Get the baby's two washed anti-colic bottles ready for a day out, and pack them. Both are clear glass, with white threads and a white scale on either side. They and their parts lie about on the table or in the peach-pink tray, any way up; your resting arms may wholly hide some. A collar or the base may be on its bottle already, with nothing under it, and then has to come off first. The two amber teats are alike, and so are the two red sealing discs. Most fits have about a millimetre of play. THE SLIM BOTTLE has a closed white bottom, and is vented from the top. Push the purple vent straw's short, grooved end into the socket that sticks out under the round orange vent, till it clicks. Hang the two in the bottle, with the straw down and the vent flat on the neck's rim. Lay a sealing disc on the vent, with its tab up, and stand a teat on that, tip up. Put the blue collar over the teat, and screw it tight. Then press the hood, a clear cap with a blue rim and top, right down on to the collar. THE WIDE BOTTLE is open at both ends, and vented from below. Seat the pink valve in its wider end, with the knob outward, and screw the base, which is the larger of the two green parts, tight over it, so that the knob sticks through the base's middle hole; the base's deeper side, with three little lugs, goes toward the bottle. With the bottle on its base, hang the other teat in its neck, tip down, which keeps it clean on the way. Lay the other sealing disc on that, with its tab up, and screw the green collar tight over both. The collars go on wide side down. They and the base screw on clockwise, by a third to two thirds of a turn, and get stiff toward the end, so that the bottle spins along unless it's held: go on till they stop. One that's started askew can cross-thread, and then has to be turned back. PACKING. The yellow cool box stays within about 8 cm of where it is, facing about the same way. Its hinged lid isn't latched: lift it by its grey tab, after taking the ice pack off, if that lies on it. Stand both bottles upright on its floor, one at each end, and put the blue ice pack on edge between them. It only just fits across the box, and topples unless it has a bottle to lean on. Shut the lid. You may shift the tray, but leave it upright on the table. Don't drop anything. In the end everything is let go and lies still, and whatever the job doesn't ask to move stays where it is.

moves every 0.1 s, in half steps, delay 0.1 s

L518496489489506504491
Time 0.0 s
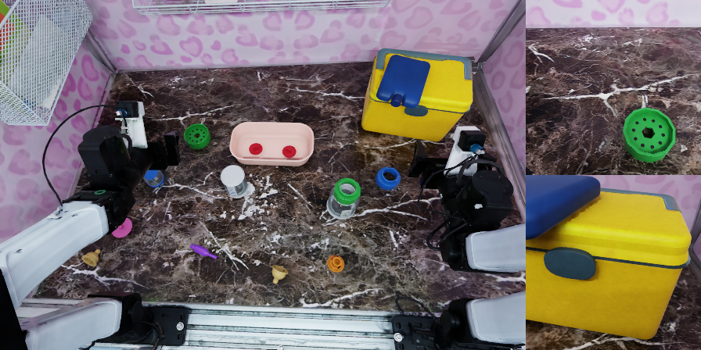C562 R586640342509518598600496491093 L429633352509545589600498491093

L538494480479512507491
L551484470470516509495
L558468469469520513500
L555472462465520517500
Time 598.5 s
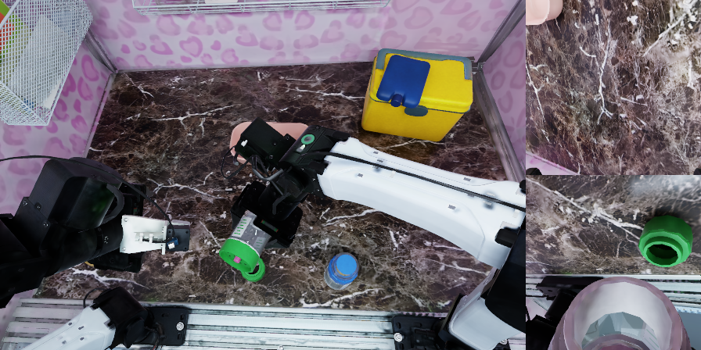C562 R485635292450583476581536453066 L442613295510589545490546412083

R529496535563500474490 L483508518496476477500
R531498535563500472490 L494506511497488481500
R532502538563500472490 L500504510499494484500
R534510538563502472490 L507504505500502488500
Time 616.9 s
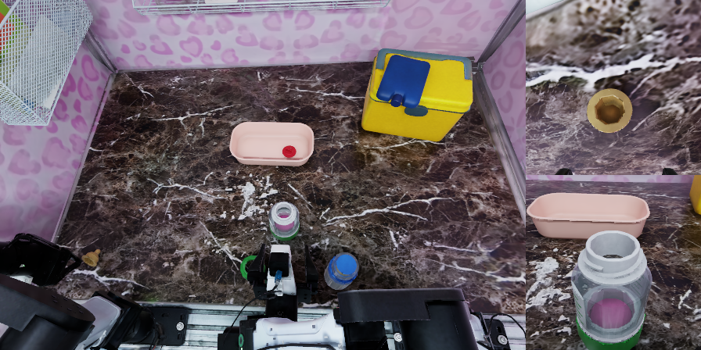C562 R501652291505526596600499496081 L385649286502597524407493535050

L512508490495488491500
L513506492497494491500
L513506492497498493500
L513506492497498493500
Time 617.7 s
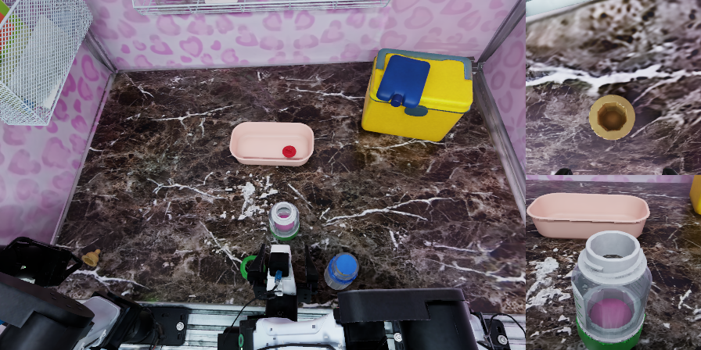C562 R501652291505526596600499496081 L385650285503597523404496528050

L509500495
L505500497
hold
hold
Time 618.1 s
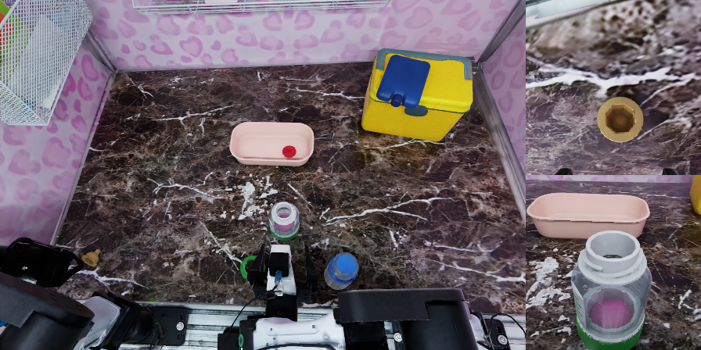C562 R501652291505526596600499496081 L387650285504597522404498528050

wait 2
L497516506500498500500
L496534512500494500500
L494544513500492502500
L489544516501492504500
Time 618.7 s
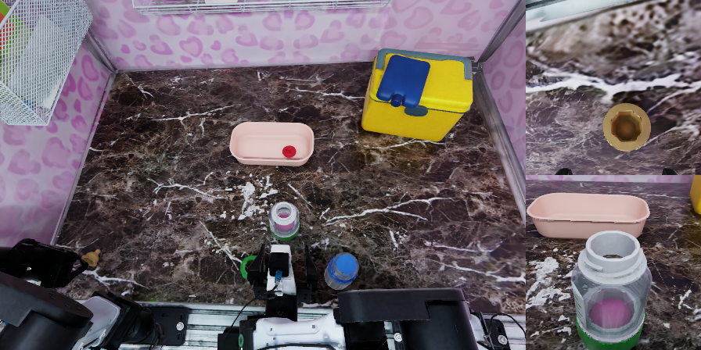C562 R501652291505526596600499496081 L388653284506597521404500527050

L483534518503494507500
L479528517503496507500
L481526515503498507500
L484524514503498507500
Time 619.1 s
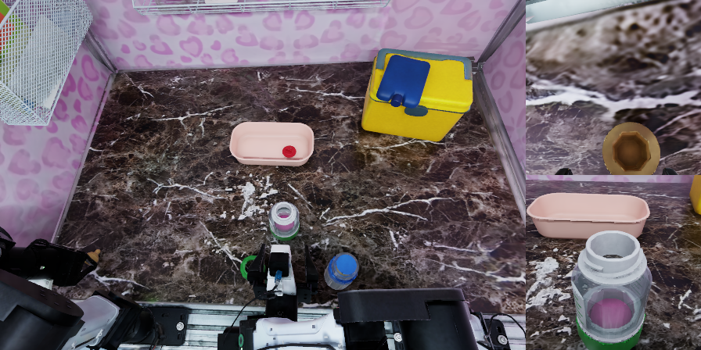C562 R501652291505526596600499496081 L388659286506597521403501525050

L486520512503498507500
L486518512501498506500
L486518510
L489518508
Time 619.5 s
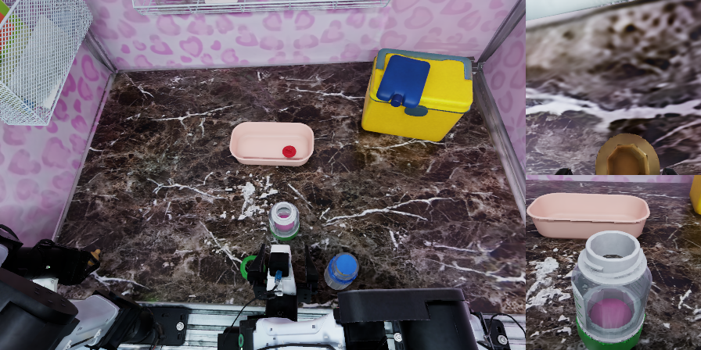C562 R501652291505526596600499496081 L388662287505597522403500524050

L489516506
L489514506
L487510506
L487508504
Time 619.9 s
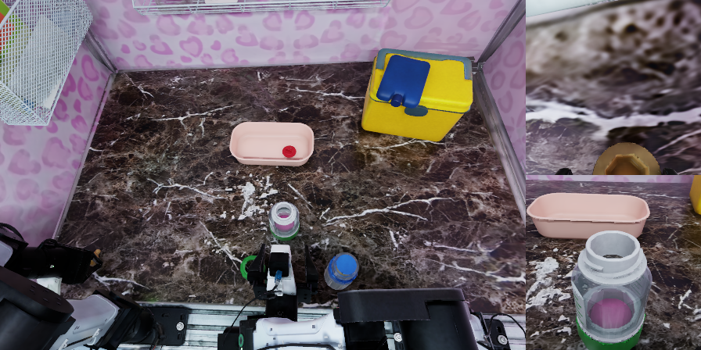C562 R501652291505526596600499496081 L388664287505597522403499524050

L489506504
L489504502
L491504503
L492504501
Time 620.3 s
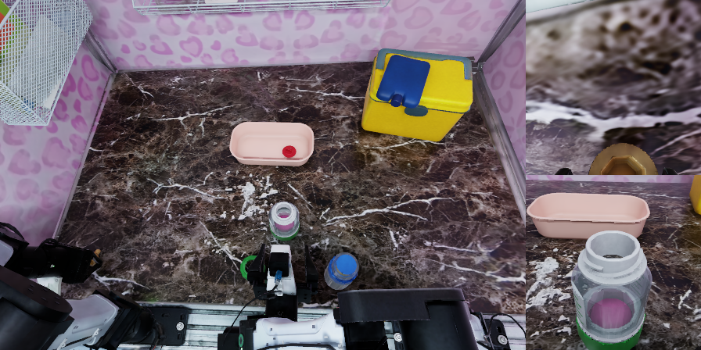C562 R501652291505526596600499496081 L388664288504597523403499524050

L492504501
L494502501
hold
hold
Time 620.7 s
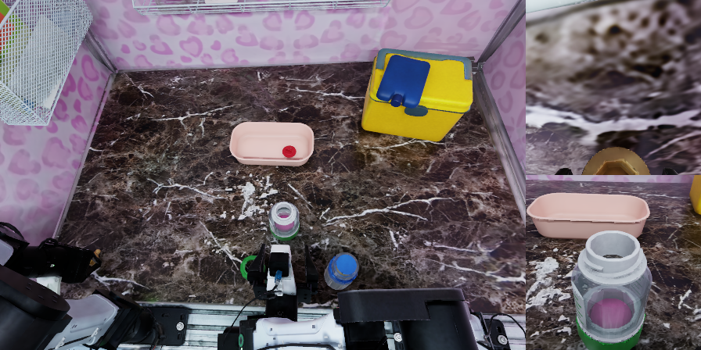C562 R501652291505526596600499496081 L387664288503597522403498524050

L500500500500500500480
L500500500500500500480
L500500500500500498490
L502500500500500498494
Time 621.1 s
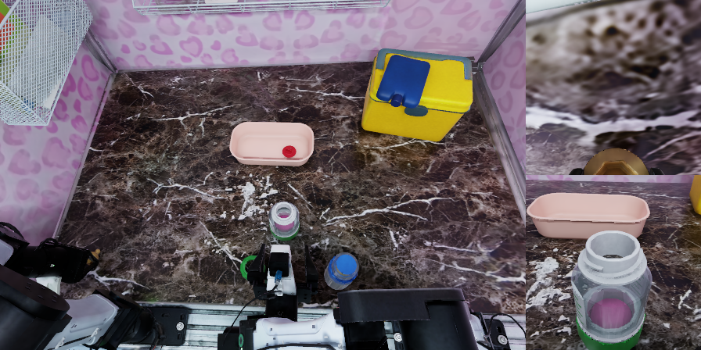C562 R501652291505526596600499496081 L387664288503597522403498524036

L502500500500500498494
L502500500500502500494
L502500500500502500505
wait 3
L502480502502504500500
L503460507502506500500
L504450513504516503500
L504444523507526507500
L511456530511536508500
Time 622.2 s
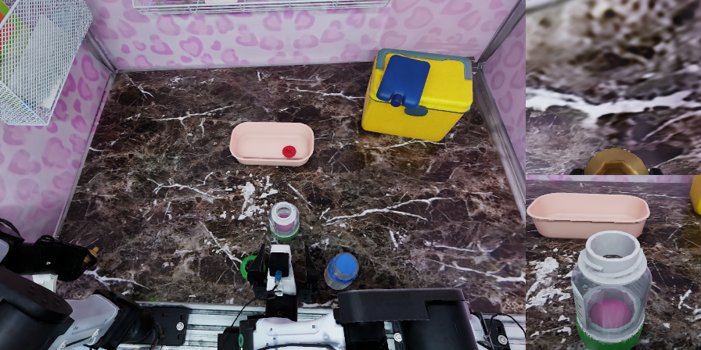C562 R501652291505526596600499496081 L387661289503597522404497528036

L517468533511544508500
L518476537513548510500
L515476543516550513500
L515474547518552513500
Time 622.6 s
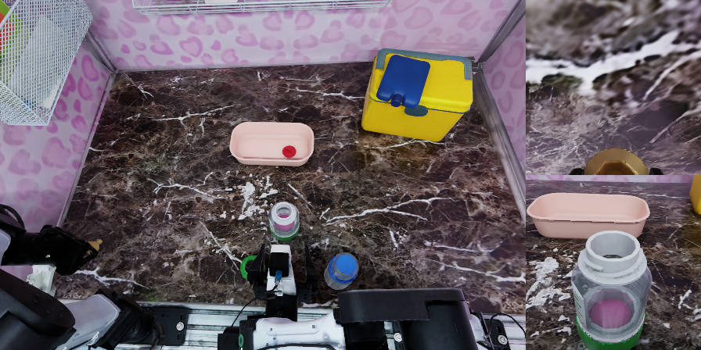C562 R501652291505526596600499496081 L390658293505597523412494547036

L512472551522552516500
L512470553524552516500
L511470555524552516500
L511470555524554516500
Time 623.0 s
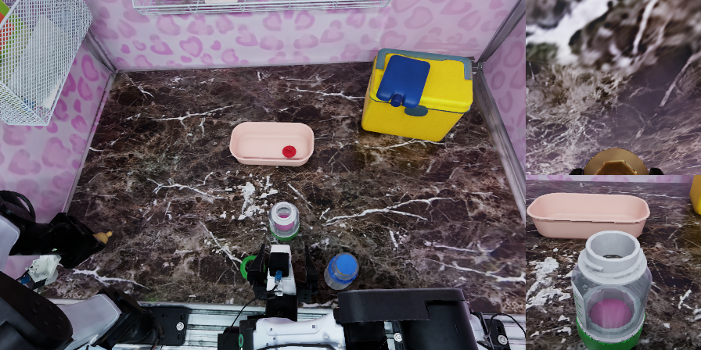C562 R501652291505526596600499496081 L394657298509596526427488568036

L513468557526554516500
L515470555526554516500
L518470554526552516500
L520468554528552517500
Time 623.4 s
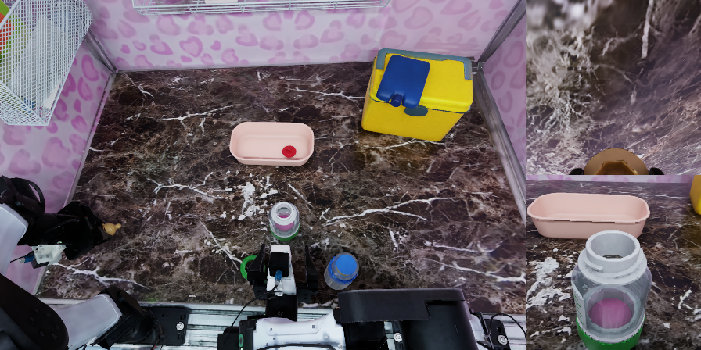C562 R501652291505526596600499496081 L398656303512595530448481583036

L520466554528552517500
L522464554530554517500
L523462556530554517500
L526462555530554517500
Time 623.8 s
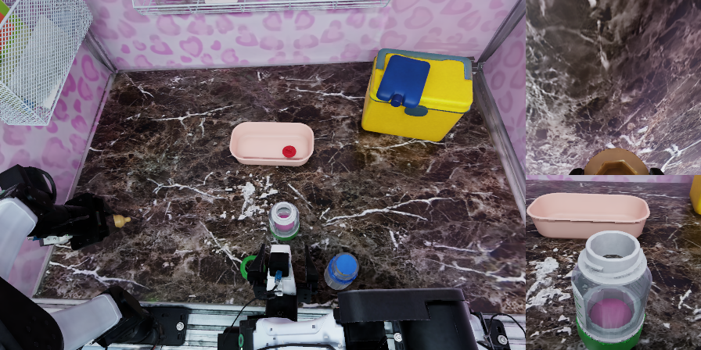C562 R501652291505526596600499496081 L403654308516593532473473592036

L526462555532552515500
L528462553532552515500
L530462551532552515500
L534458552534554516500
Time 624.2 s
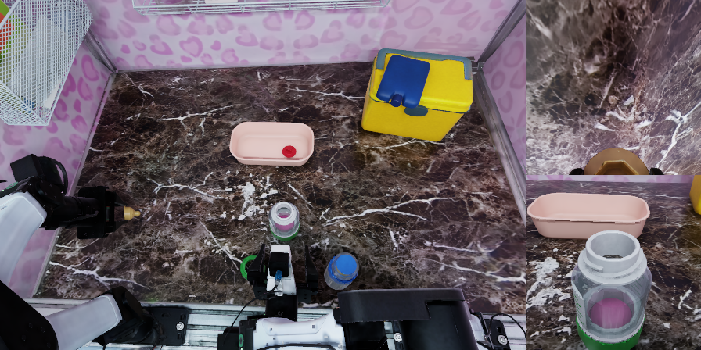C562 R501652291505526596600499496081 L408653313521592534499465594036

L534456552534554514500
L534456550536552514500
L536456550537552512500
L541458547537552512500
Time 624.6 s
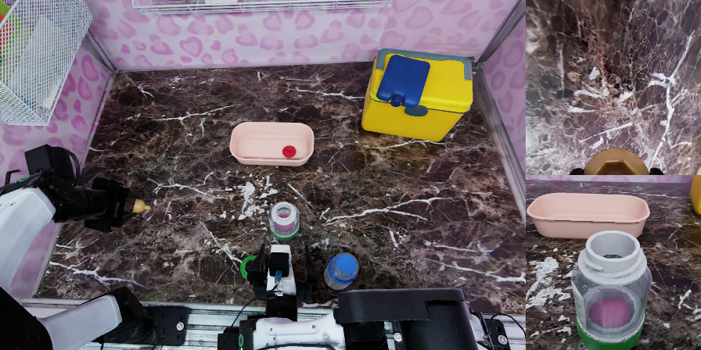C562 R501652291505526596600499496081 L414651317526589536524458587036

L541456547537554512500
L539454545537550512500
L535454544537544510500
L530458539533538507500
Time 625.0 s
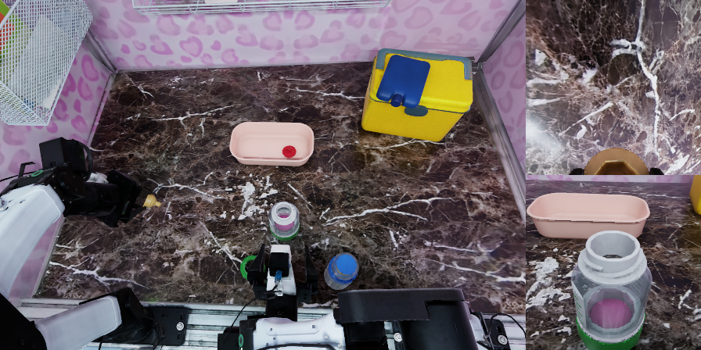C562 R501652291505526596600499496081 L421649320532587536546452574036

L519460535530526505500
L515460533528522504500
L515460533528520504500
L519460533528522504500
